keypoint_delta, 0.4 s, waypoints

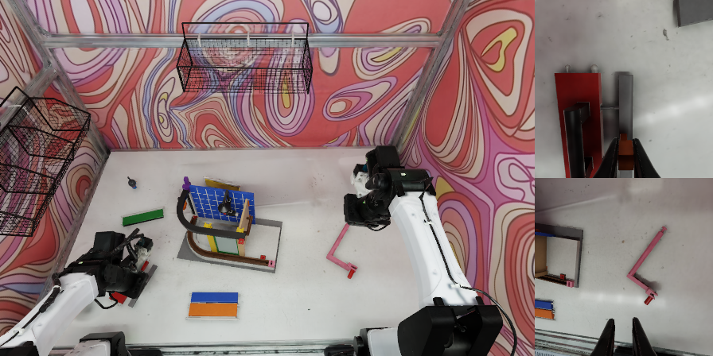R 212 652 403, -18 94 28, 98 19 0, 13. L -359 838 311, 5 96 28, 94 4 -34, 11. Camera 872, 0 77 64, 100 0 0

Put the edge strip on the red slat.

R500500500495499500504501500 L500500499516500494490500504
